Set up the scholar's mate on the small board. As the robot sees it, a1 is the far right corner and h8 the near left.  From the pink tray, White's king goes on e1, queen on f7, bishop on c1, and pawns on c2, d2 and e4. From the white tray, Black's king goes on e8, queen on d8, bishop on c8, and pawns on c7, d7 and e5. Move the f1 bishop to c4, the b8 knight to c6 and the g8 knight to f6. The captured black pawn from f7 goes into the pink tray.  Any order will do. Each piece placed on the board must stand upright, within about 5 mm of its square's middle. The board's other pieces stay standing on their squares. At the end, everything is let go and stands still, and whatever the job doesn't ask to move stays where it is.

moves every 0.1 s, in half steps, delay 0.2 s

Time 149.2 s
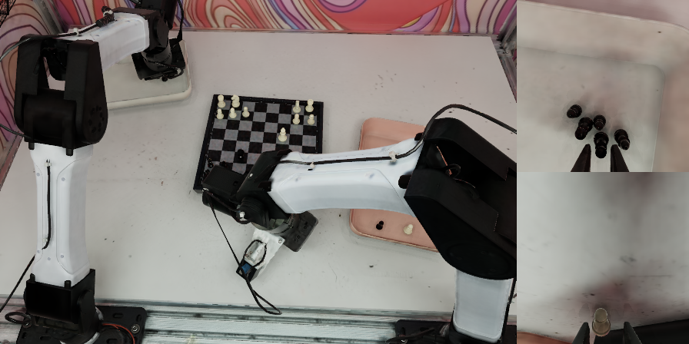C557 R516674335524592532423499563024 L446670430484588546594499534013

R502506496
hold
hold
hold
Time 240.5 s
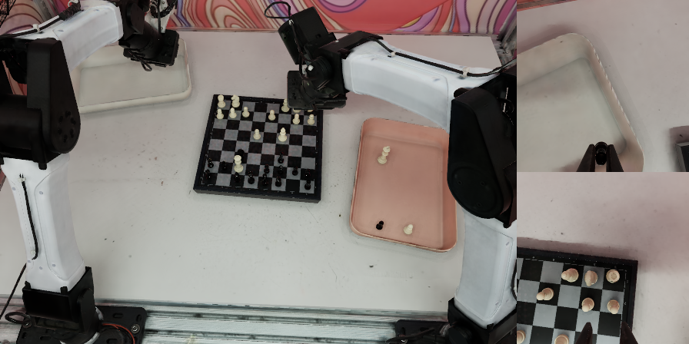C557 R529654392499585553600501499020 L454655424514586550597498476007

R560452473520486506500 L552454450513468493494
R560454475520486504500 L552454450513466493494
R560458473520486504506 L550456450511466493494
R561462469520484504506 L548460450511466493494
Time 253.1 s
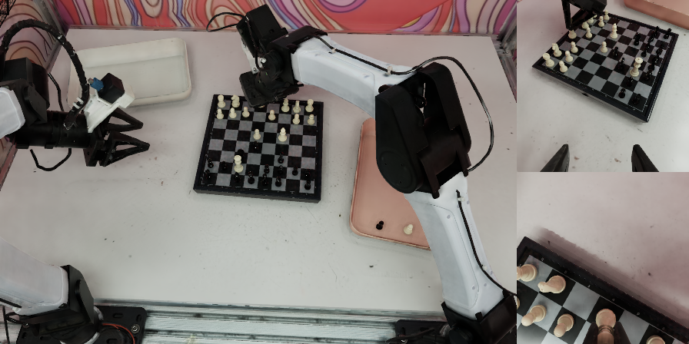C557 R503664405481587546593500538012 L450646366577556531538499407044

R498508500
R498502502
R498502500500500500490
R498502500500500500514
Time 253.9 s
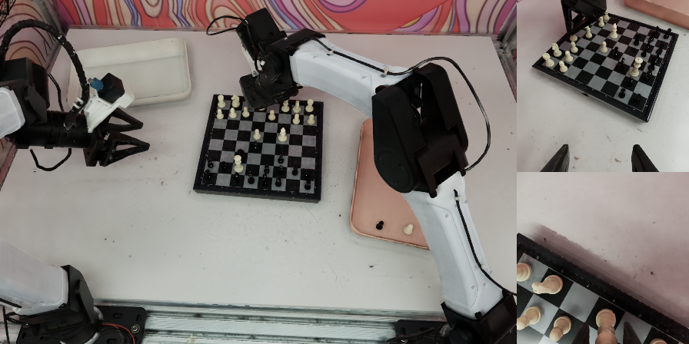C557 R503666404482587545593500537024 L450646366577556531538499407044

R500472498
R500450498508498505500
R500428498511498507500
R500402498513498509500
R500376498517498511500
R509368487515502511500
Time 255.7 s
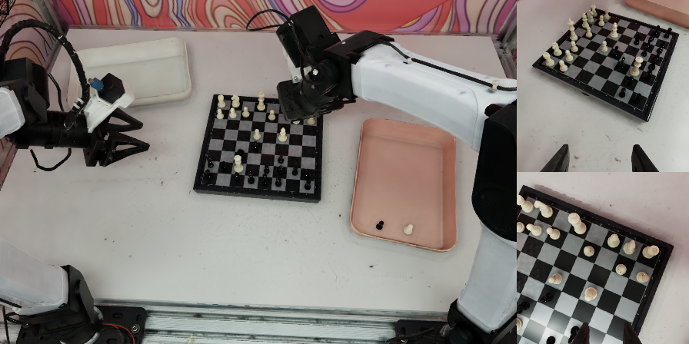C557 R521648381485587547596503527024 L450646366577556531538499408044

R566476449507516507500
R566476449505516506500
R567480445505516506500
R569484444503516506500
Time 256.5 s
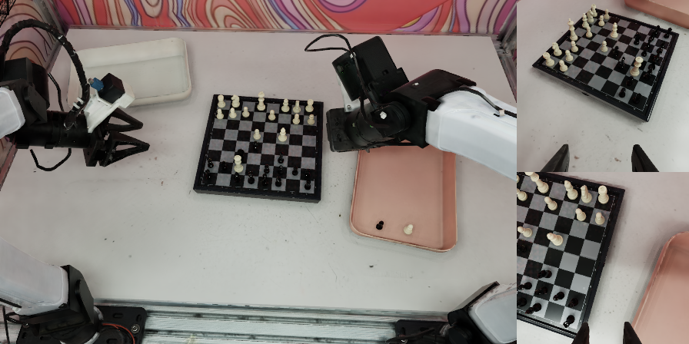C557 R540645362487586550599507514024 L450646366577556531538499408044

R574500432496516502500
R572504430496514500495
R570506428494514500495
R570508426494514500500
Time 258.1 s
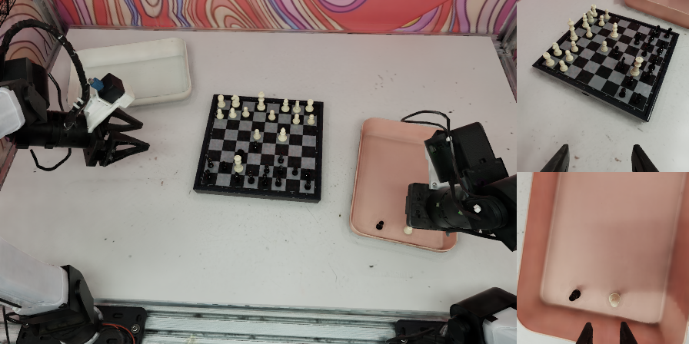C557 R569657332498591542599507490020 L450646366577556531538499408044

R502528500
R502526500496504502500
R502526498
R502526496496504502500
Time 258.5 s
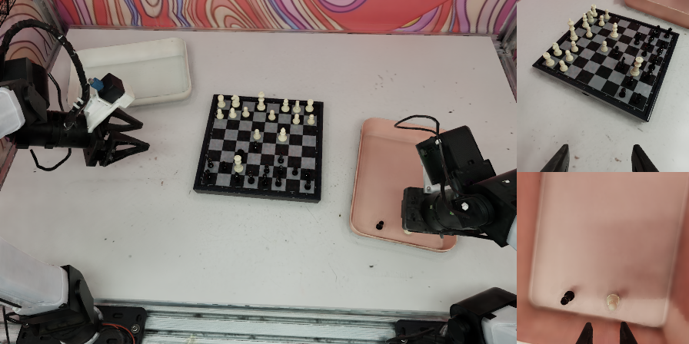C557 R569661331499592538599505489020 L450646366577556531538499408044

R502524496
R502518496
R502514496
R504510496
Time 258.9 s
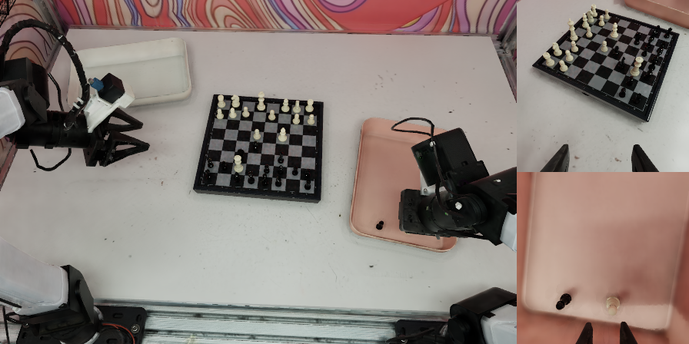C557 R569664332500593536599505488020 L450646366577556531538499408044

R504510494
R504510494
R502508494
hold
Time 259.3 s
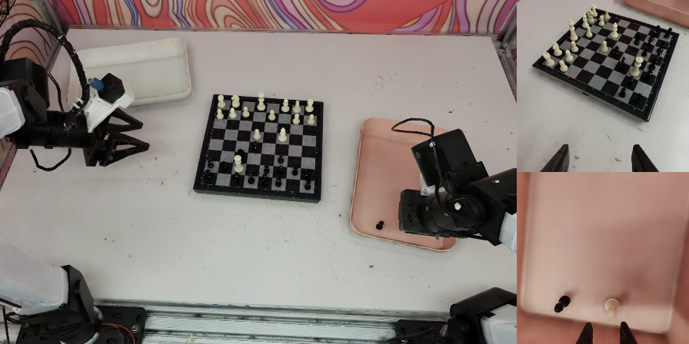C557 R569665332500593536599505487020 L450646366577556531538499408044

hold
hold
hold
hold
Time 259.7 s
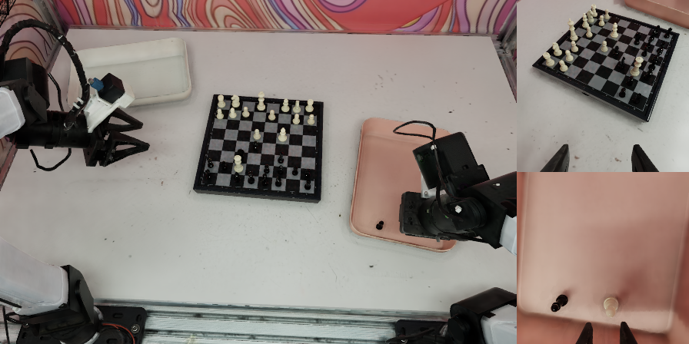C557 R569665331499593536599506487020 L450646366577556531538499408044

hold
R502510502494500498500
R506520502490500495500
R506520502490498495500
R502520502490498495500
R500518502492498497500
R498518500490498497500
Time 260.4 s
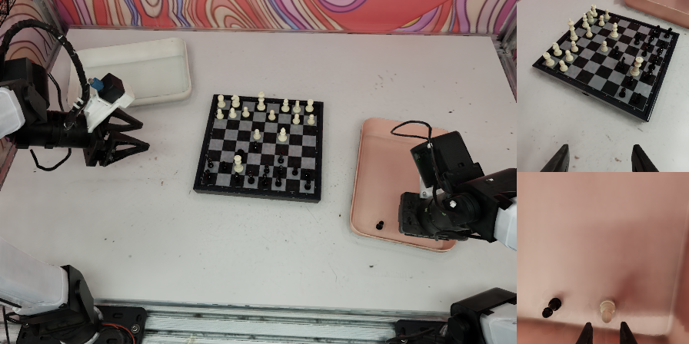C557 R570668331501595532599504486020 L450646366577556531538499408044

R500520500490498497500
R500514500492498497500
R500514500492498497500
R498516500492498497500
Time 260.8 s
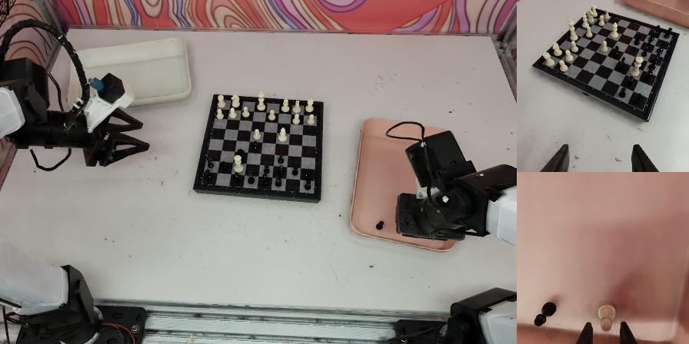C557 R570670331502596528599502486020 L450646366577556531538499408044

R500512500494498498500
R500508500
hold
R500504498
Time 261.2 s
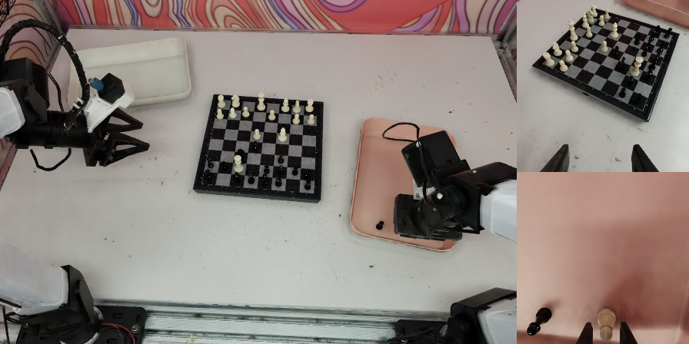C557 R570672331503597526599501486020 L450646366577556531538499408044

R500504496
R500504494
R500504494
R500502496
R500502496
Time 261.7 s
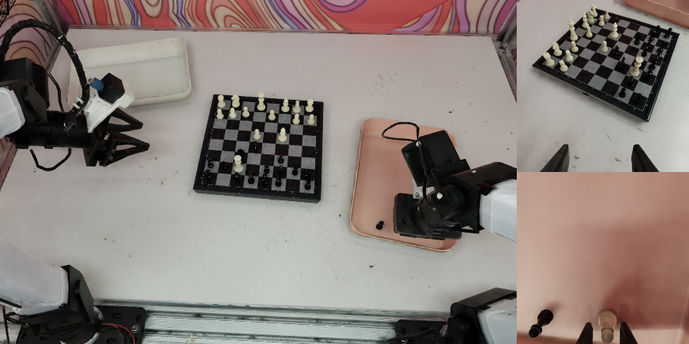C557 R570672332503596526599501486020 L450646366577556531538499408044

R500500496
hold
hold
R502500498498500500486
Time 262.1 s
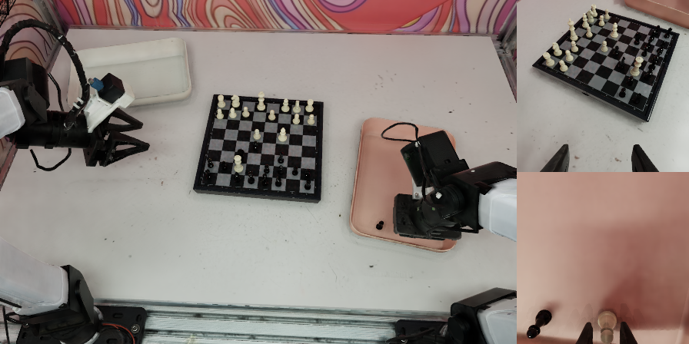C557 R570673332503597526599501486020 L450646366577556531538499408044

R502500498498500500486
R500500500500500500495
hold
R500490500504500500500
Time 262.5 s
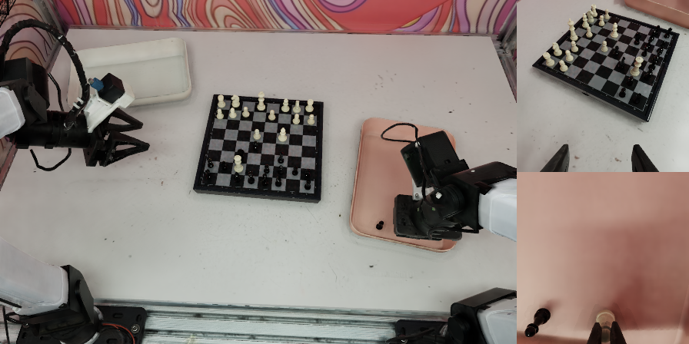C557 R570673331503597525599500487008 L450646366577556531538499408044

R500482500506500502500
R500466502514496503500
R498454506520492506500
R485444517520486506500
R476440524514482503500
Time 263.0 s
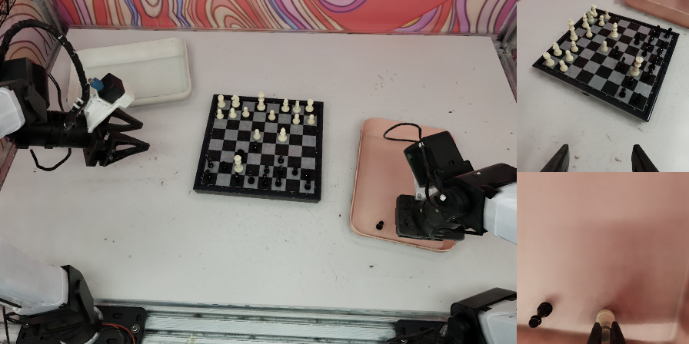C557 R570670331502596528599502488008 L450646366577556531538499408044

R462440543508478501500
R451444554506476500500
R445458562504476500500
R443468561502476498500
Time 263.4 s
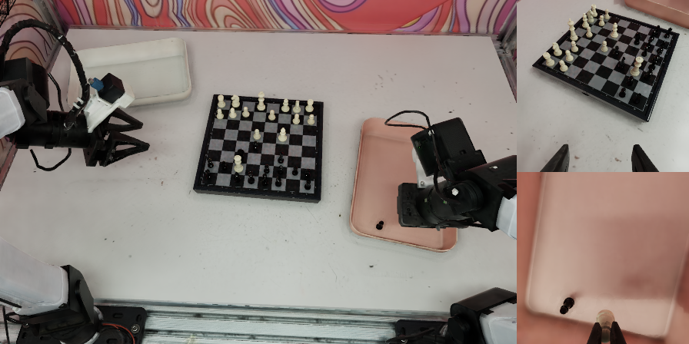C557 R567662335499594535600503495008 L450646366577556531538499408044

R440472565504476500500
R438476571506476500500
R438482573508476503500
R433482577510476503500
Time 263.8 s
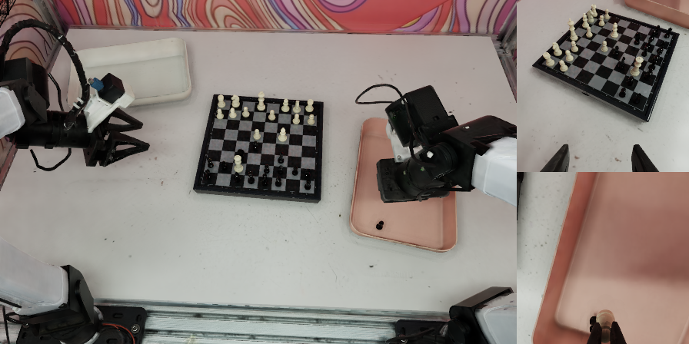C557 R560658344497595532600501507008 L450646366577556531538499408044

R431482581510476503500
R429482582510474503500
R429484582510474505500
R431486579510474505500
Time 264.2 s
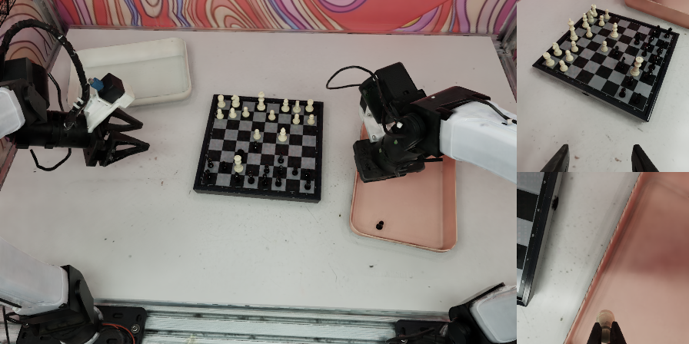C557 R551658354495595530598499518008 L450646366577556531538499408044

R429486576510474505500
R429486576510474503500
R427486576508474503500
R430488574506474502500
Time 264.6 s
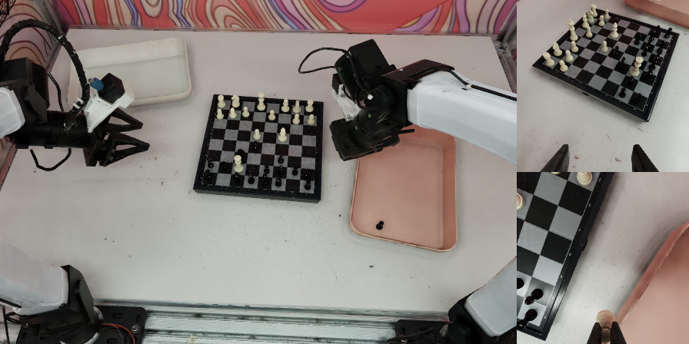C557 R543657366492595530596499530008 L450646366577556531538499408044

R432490569504474502500
R435492563502474502500
R435494559502474502500
R433494559502472500500
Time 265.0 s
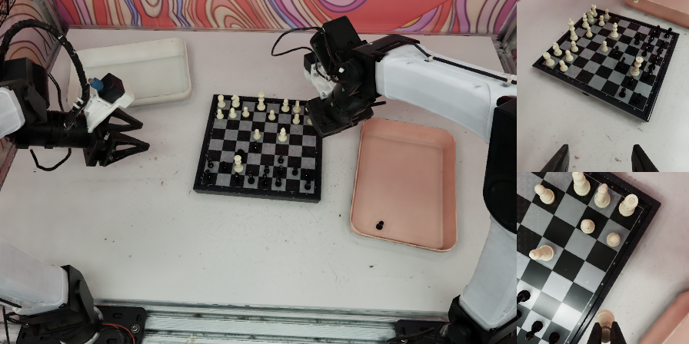C557 R533657379488594531592498540008 L450646366577556531538499408044

R433494557500472500500
R435496555500474500500
R453498534498480500500
R464514519494482500500
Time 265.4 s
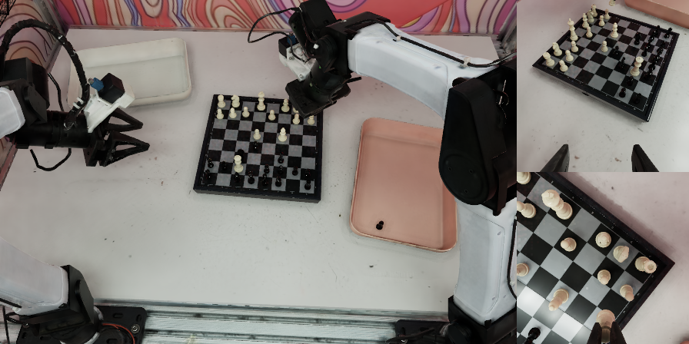C557 R524656390485594531586497551008 L450646366577556531538499408044

R471524512492482497500
R469528515492484499500
R473526512494486500500
R480522504494488500500
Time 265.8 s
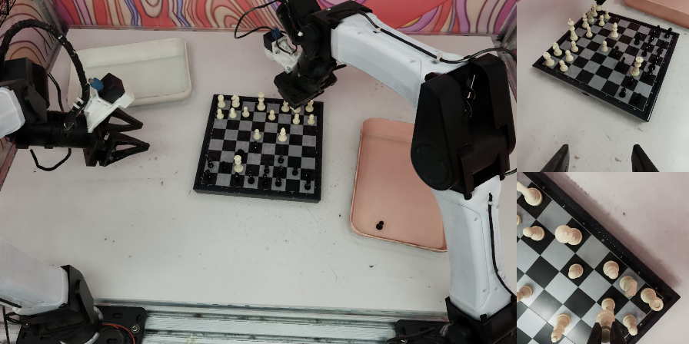C557 R520658395484595528582497557008 L450646366577556531538499408044

R484516501496492502500
R484514501498494502500
R486516501498494502500
R486518503
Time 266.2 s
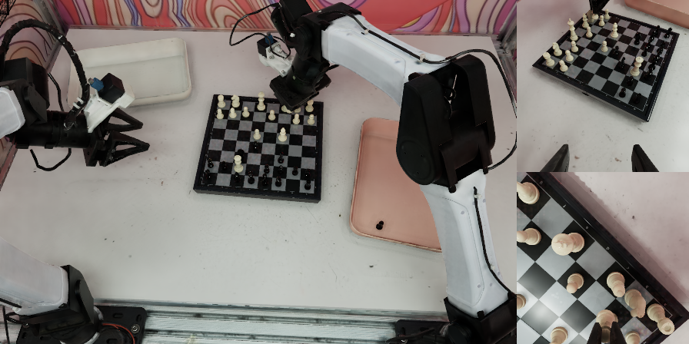C557 R518662396484596524579498561008 L450646366577556531538499408044

R486520505498496502500
R486516505
R486508505
R486502505
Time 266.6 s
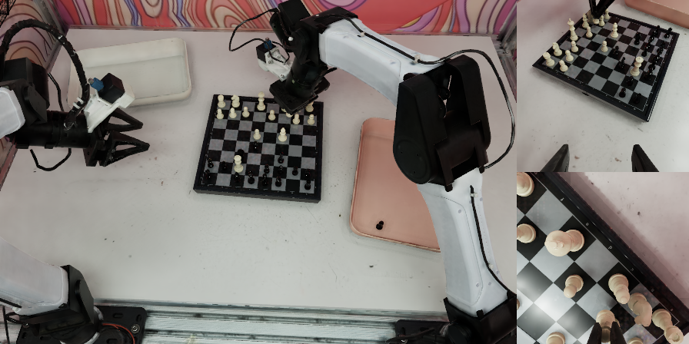C557 R518665396485597522579498562008 L450646366577556531538499408044

R486498505
R486498505
R486498505
R486498505
R488498505
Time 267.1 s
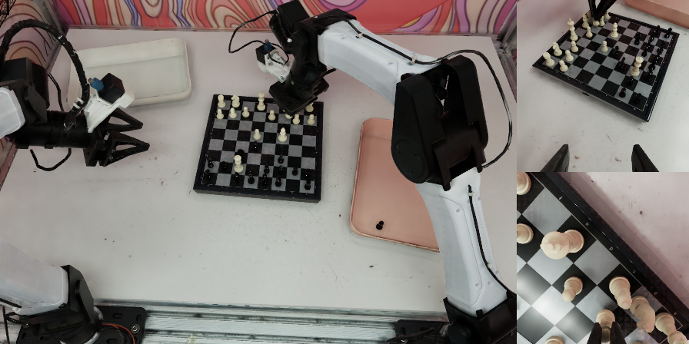C557 R518666396485597521578498562008 L450646366577556531538499408044

R490500503
R494500501
hold
hold
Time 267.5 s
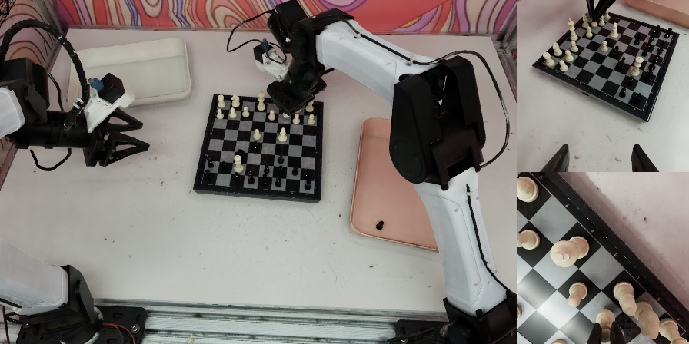C557 R517666397484596521578499563008 L450646366577556531538499408044

hold
hold
hold
R500506496496498498500
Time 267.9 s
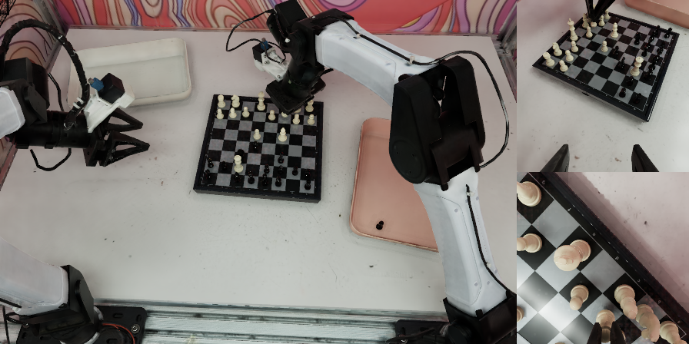C557 R516666397483596522578499563008 L450646366577556531538499408044

R500512494
R500514494
R500514494494500498500
R500510494
R500510494
R500504494
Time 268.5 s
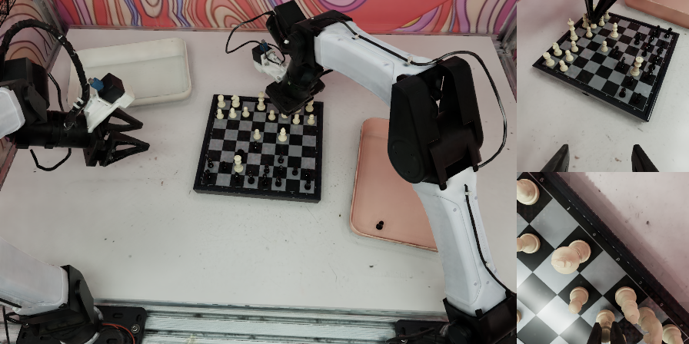C557 R516667397484596521578499563008 L450646366577556531538499408044

R500500494
R500500494
R500500494
R500500494
R502500496
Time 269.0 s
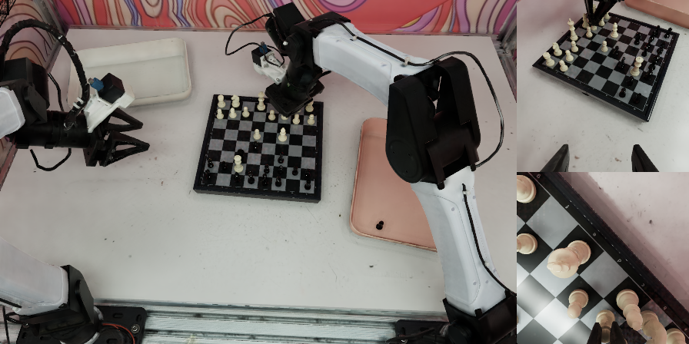C557 R516668397484597520577500563008 L450646366577556531538499408044

hold
hold
hold
hold
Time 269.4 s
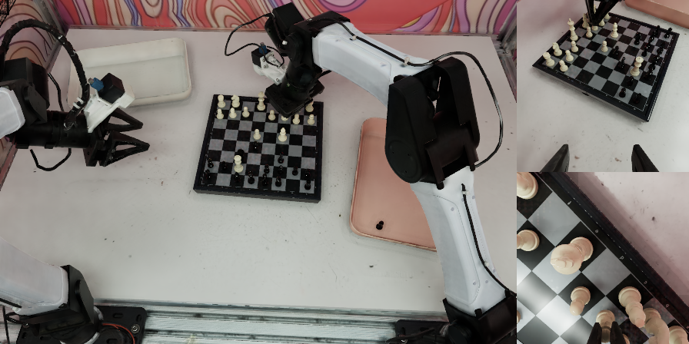C557 R516668396484597519577500563008 L450646366577556531538499408044

hold
R500500502502500500512
R500500500500500500512
R500500502502500500509
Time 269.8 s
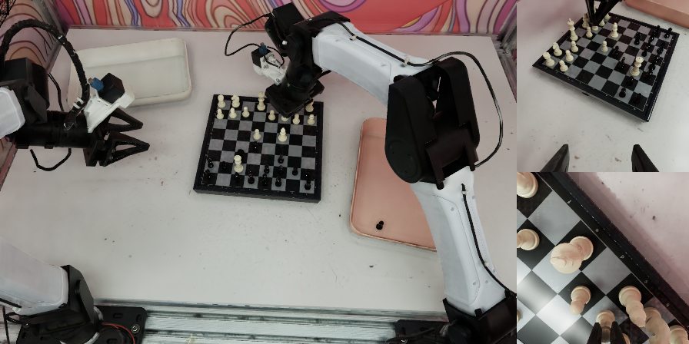C557 R516668396484597519577500563009 L450646366577556531538499408044

R500498502
R500486500
R500474500506500502500
R502452502511500507500
R504432502517498511500
R506402499527496518500
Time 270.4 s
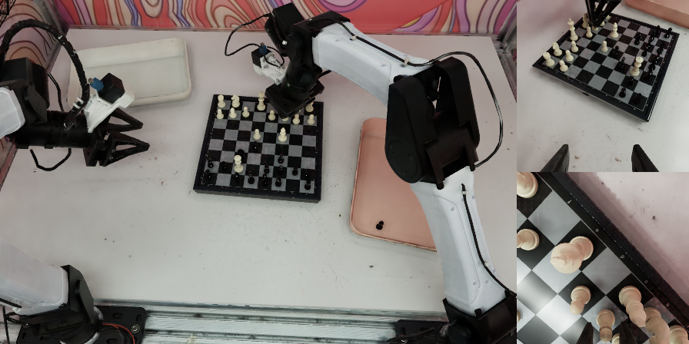C557 R516668396484597519577500563019 L450646366577556531538499408044

R504374500534494523500
R504366494536494525500
R505370490536492525500
R512394473532492525511
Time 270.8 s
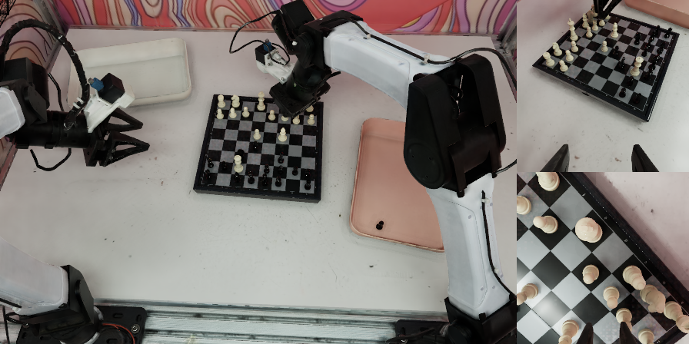C557 R517661393479595524576500565019 L450646366577556531538499408044

R517410461528492522511
R524426450528492522513
R524430450530492525508
R525442446530492525512
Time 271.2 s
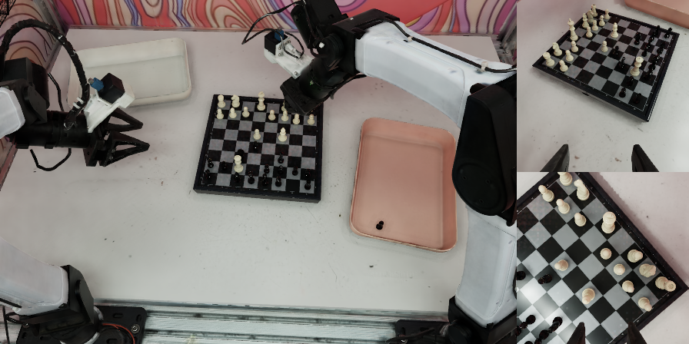C557 R519649385470590533574500567031 L450646366577556531538499408044

R522448448532492527508
R522454450532492527506
R520458451532494527500
R510458475528496522500
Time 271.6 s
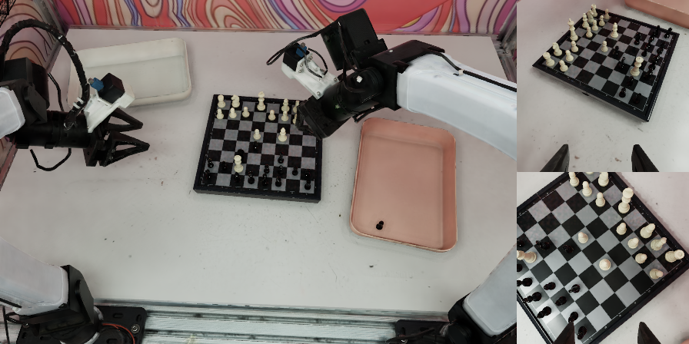C557 R524646374462585537572501570044 L450646366577556531538499408044

R508460481526496520500
R507462485524496520500
R512470477523496518500
R510466481521496516500
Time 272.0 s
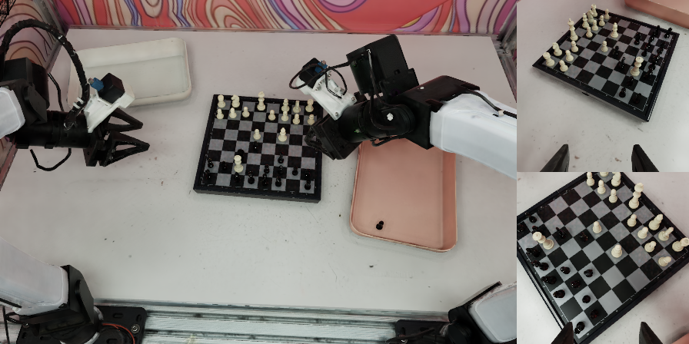C557 R527645364454578543569502572046 L450646366577556531538499408044

R507466489521496514500
R505468492519498514500
R507474493517498511500
R506474495517498511500
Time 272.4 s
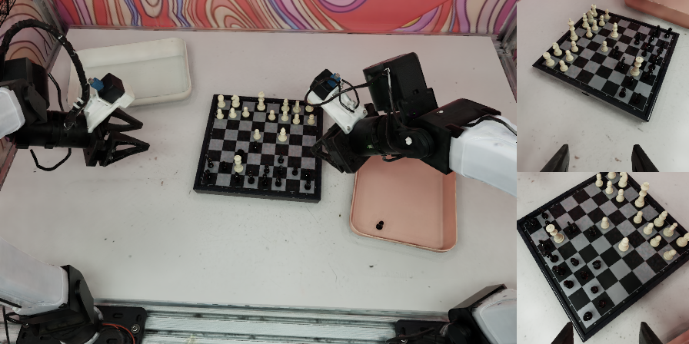C557 R529644359449573545568502573046 L450646366577556531538499408044

R506474495517498511500
R506474495517498511500
R504474496515498509500
R504474502513500509500
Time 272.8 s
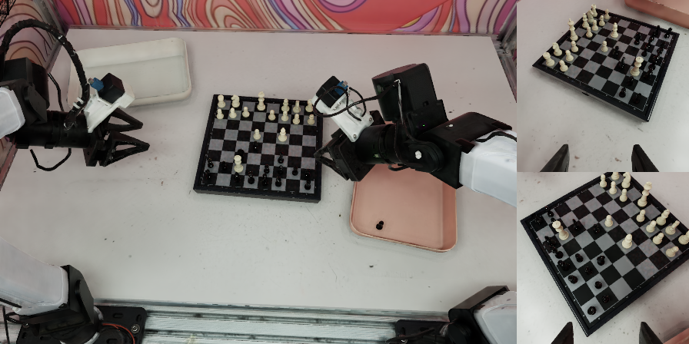C557 R531644356447571546567502574046 L450646366577556531538499408044

R501474508513500507500
R501478508511500507500
R501478508511500507500
R501478508511500507500
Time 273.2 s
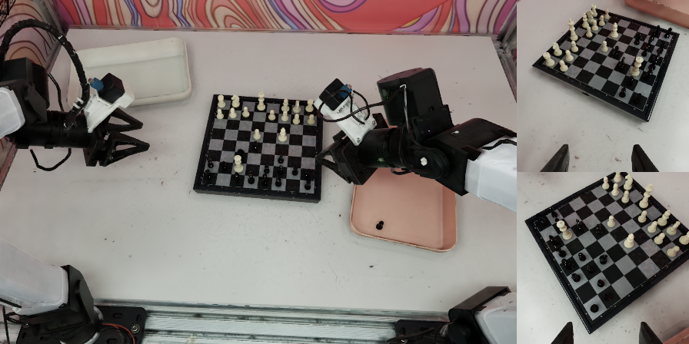C557 R531643355446570547567502574046 L450646366577556531538499408044

R501480508512500505500
R500486506508500503500
R500494504
hold
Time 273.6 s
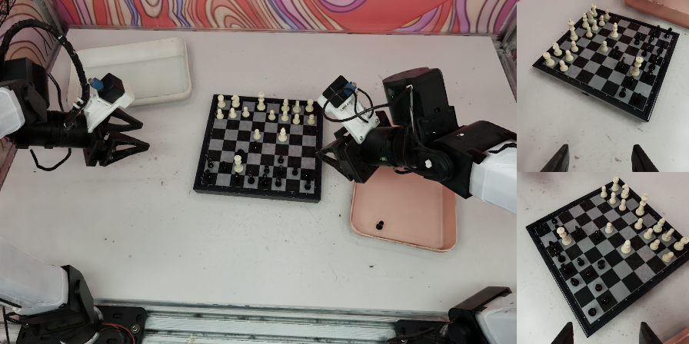C557 R531641355444567550567501574046 L450646366577556531538499408044

hold
hold
hold
hold
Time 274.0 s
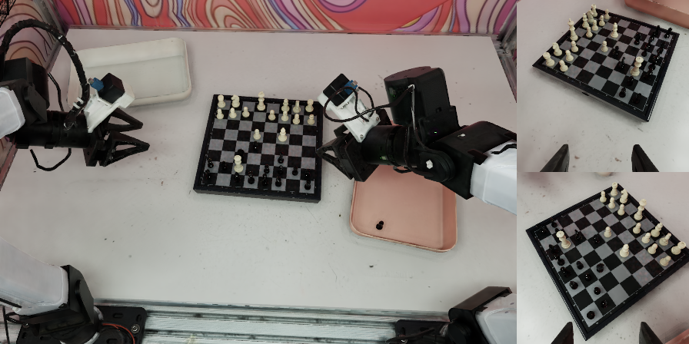C557 R531640356444566550567500574046 L450646366577556531538499408044

hold
hold
hold
hold
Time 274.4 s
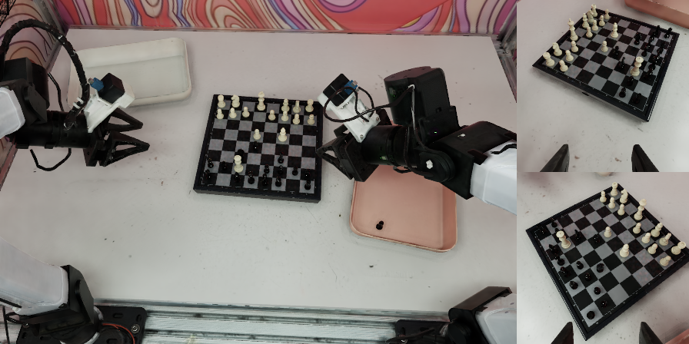C557 R531640356444566550567500574046 L450646366577556531538499408044

hold
hold
hold
hold
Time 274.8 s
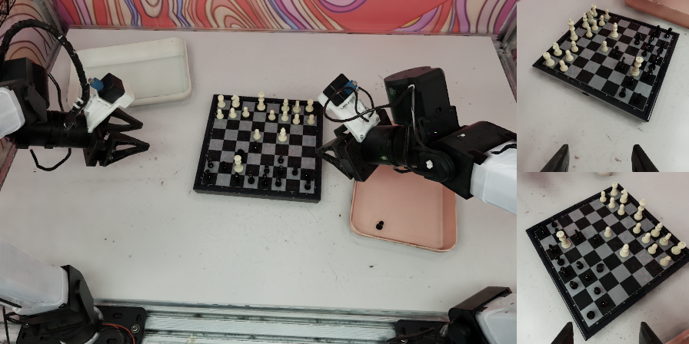C557 R531640356444566550567500574046 L450646366577556531538499408044

hold
hold
hold
hold
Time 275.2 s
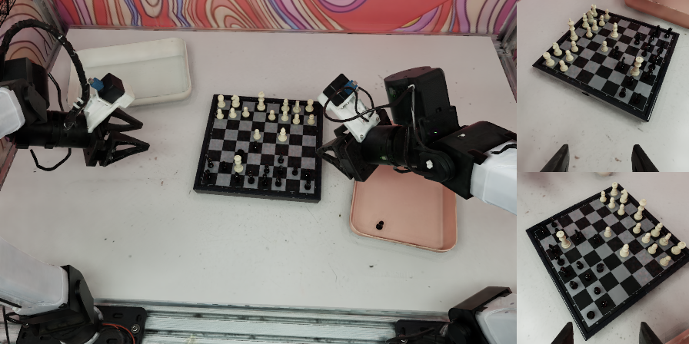C557 R531640356444566550567500574046 L450646366577556531538499408044

done
